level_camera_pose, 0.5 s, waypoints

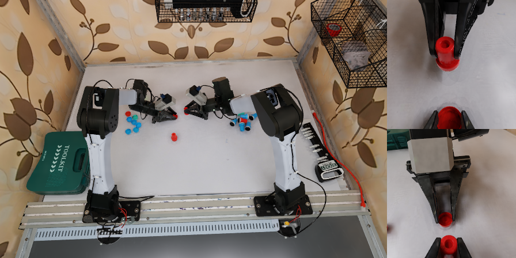R -37 777 577, -92 38 8, 11 6 99, 17. L -99 818 573, 87 49 -1, 0 -1 -100, 24. Camera 831, -1 85 52, 100 1 0
R491694394408538508511506599017 L475705393587549499500499400024

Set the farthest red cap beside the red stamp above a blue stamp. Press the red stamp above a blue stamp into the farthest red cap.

R484692393402519508508501600003 L475705393587549499500499400020
